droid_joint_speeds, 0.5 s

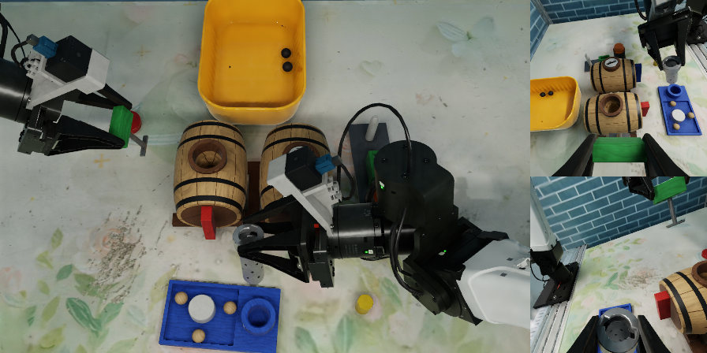R joints 36 90 35 35 -51 1, 234 21 158, 2 97 -22, 95 -9 -30, 35. L joints 1 107 94 -80 58 99, 343 170 221, -1 -85 -53, -99 7 -8, 44. Camera 11 4 730, 46 0 -89, 0 -100 0

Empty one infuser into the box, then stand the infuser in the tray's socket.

[0.07, 0.31, -0.25, 0.50, -0.07, -0.19, 1.00, 0.00, 0.00, 0.00, 0.00, 0.00, 0.00, 1.00]
